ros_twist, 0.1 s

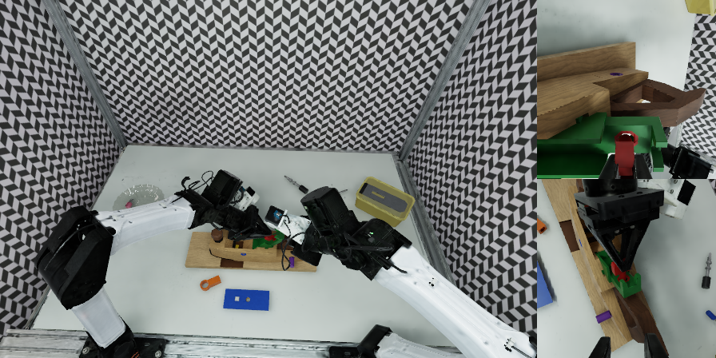R 221 -103 226, 48 43 -77, 87 -38 32, 25. L 281 -35 125, 1 -76 -65, -2 -65 76, 11. Camera -110 -51 817, 65 2 -76, 4 -100 1

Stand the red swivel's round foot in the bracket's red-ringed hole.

right_twist: {linear: {x: 0.000, y: 0.000, z: 0.000}, angular: {x: 0.00, y: 0.00, z: 0.00}}
right_gripper: {position: 0.026}
left_twist: {linear: {x: -0.003, y: -0.011, z: -0.007}, angular: {x: 0.00, y: 0.00, z: 0.00}}
left_gripper: {position: 0.000}
